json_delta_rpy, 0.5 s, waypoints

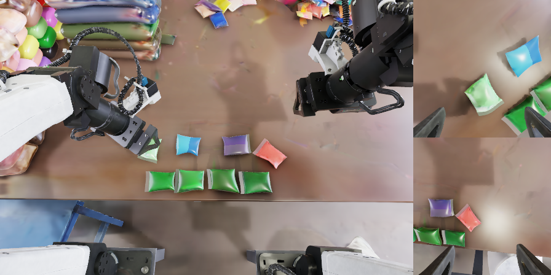R 303 -214 184, 21 5 -98, 13 -99 -2, 71. L 289 159 74, 15 -31 -94, -59 -79 17, 91. Camera 55 1 565, 42 0 -91, 2 -100 0

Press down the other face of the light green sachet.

{"right": {"position": {"x": -0.2, "y": 0.0, "z": 0.0}, "rotation": {"roll": -0.1, "pitch": 0.0, "yaw": 0.2}, "grip": 0.76}, "left": {"position": {"x": -10.3, "y": 11.6, "z": -7.5}, "rotation": {"roll": 18.7, "pitch": 10.0, "yaw": 0.3}, "grip": 0.96}}
